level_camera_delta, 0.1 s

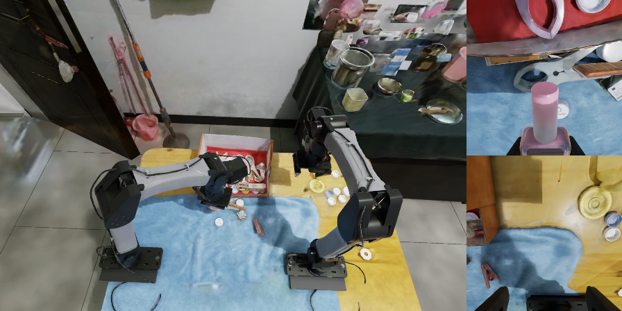R 269 743 426, 0 100 -1, 100 0 -4, 69. L -39 829 345, -1 100 -1, 97 1 -25, 34. Camera 923, 2 83 55, 100 -3 0

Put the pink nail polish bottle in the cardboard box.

R500500500500500500501 L494503532499492500495
